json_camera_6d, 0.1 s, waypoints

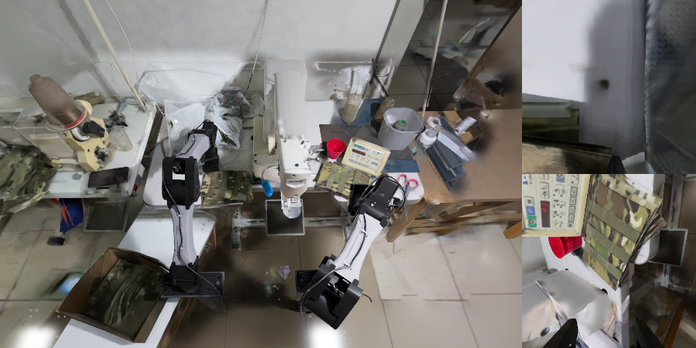R 321 68 926, 6 -19 98, -5 98 19, 46. L -206 -24 1177, 0 44 90, -15 -89 43, 0. Camera 985, -3 -54 -84
{"right": {"position": [0.321, 0.068, 0.926], "rotation": [0.997, 0.063, -0.052, -0.052, 0.980, 0.193], "gripper": 0.046}, "left": {"position": [-0.206, -0.024, 1.177], "rotation": [-0.989, 0.135, -0.062, -0.149, -0.890, 0.431], "gripper": 0.000}}

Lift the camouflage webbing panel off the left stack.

{"right": {"position": [0.322, 0.067, 0.927], "rotation": [0.996, 0.064, -0.055, -0.052, 0.979, 0.197], "gripper": 0.046}, "left": {"position": [-0.220, -0.023, 1.167], "rotation": [-0.988, 0.140, -0.061, -0.152, -0.898, 0.413], "gripper": 0.000}}
